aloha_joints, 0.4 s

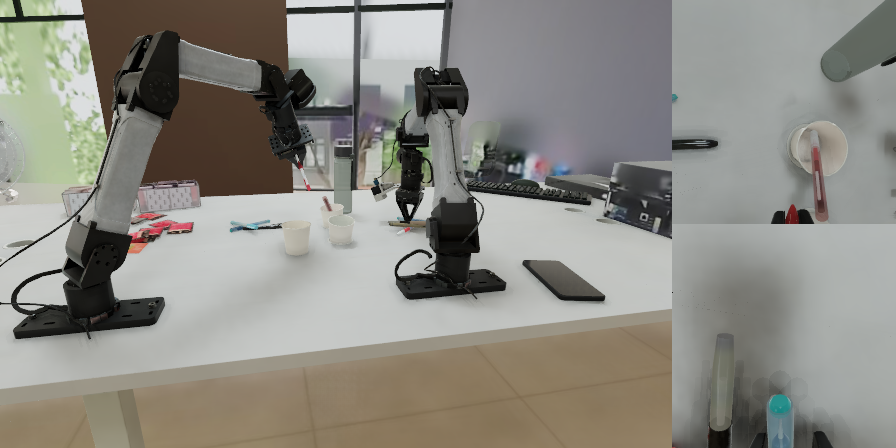R joints -10 122 90 -58 1 -65, 393 -380 18, 0 -1 -100, 82 -57 0, 24. L joints -49 116 109 -47 -14 -49, 377 -60 190, 56 -27 -79, -2 -95 31, 8. Camera -580 22 329, 94 -18 -31, -18 -98 0
[-0.855, 2.026, 1.908, -0.827, -0.244, -0.856, 0.08, -0.170, 2.122, 1.568, -1.015, 0.011, -1.136, 0.26]

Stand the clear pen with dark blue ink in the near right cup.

[-0.833, 1.970, 1.883, -0.647, -0.160, -0.750, 0.00, -0.169, 2.133, 1.560, -1.009, 0.011, -1.135, 0.00]
